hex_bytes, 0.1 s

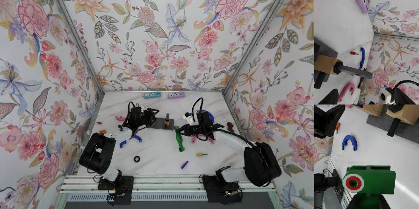R 144 764 396, -82 55 15, 57 77 27, 24. L -3 732 506, 75 32 59, 21 -95 24, 68. Camera 892, 0 77 63, 100 0 0

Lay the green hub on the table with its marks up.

7E97C884B78079A75FFFF85F7F880083786880A476
